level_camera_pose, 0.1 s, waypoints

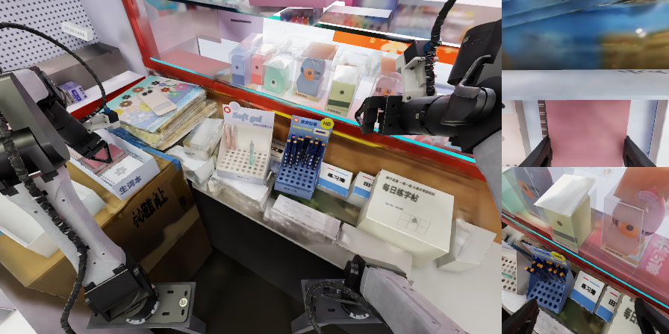R 270 258 365, -1 58 82, 100 0 2, 93. L -445 461 443, 10 98 15, 84 0 -54, 65. Camera 454, 1 76 65, 100 -1 0
R568564341499558582600500502093 L389615361510598515584500446065

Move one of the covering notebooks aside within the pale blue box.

L388615361510598517584501446059
